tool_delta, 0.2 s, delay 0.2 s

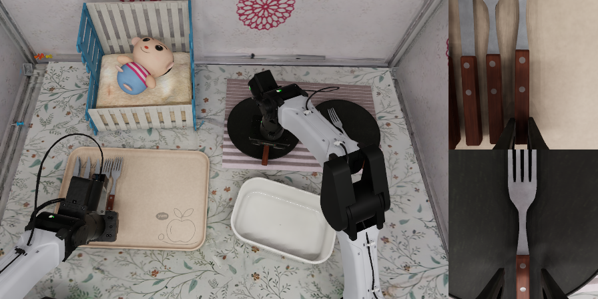R 139 823 445, 3 99 15, 98 0 -18, 40. L -266 834 218, 1 95 31, 100 0 -3, 14. Camera 858, 2 89 45, 100 -3 0

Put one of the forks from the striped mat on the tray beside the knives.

R500500500500500500501 L497499500500499500486
